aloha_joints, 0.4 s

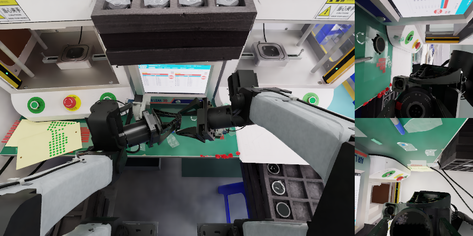R joints 1 90 52 -38 -61 100, 283 -6 132, 9 88 -47, -99 6 -8, 59. L joints 0 80 19 38 61 -66, 286 11 136, 44 -88 -19, 4 -20 98, 45. Camera 55 4 548, 51 0 -86, 1 -100 0
[-0.004, 1.402, 0.325, 0.668, 1.070, -1.158, 0.49, 0.014, 1.574, 0.904, -0.664, -1.069, 1.742, 0.64]

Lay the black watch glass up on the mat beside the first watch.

[0.001, 1.384, 0.335, 0.620, 1.061, -1.123, 0.71, 0.014, 1.562, 0.901, -0.659, -1.040, 1.713, 0.41]
